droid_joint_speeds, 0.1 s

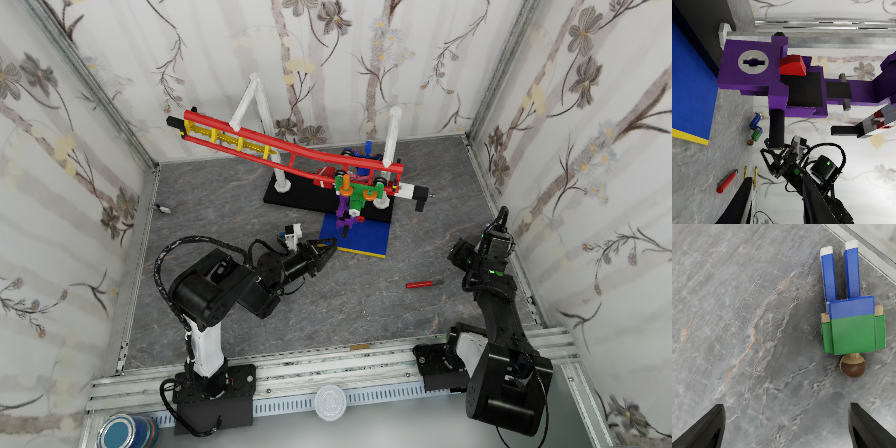R joints -22 53 22 -17 -4 18, 249 -391 74, 63 -18 -75, -53 -81 -25, 79. L joints -40 113 28 86 23 -91, 293 -21 127, 46 -89 0, -1 -1 100, 33. Camera -129 -4 961, 50 -3 -86, -10 -99 -2

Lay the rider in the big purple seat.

[-0.09, 0.17, 0.02, 0.10, 0.03, -0.19, 0.18, 0.00, 0.00, 0.00, 0.00, 0.00, 0.00, 0.65]
